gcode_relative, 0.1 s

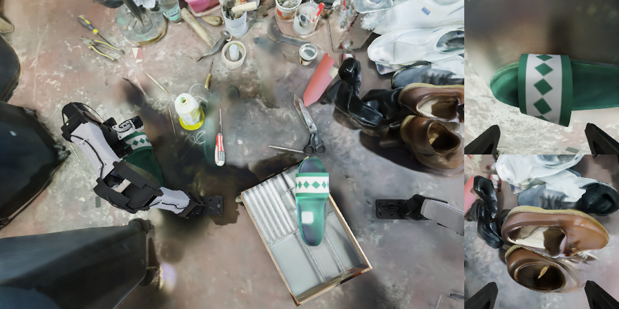R 281 -421 314, 47 1 -88, 2 -100 0, 92. L 227 629 122, 0 1 -100, -83 -56 0, 91. Camera 71 157 1011, 12 9 -99, 1 -100 -9

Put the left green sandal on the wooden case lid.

T2 G91 G1 X-0.3 Y1.9 Z-1.1 A0.0 B0.0 C-0.3 S92.0
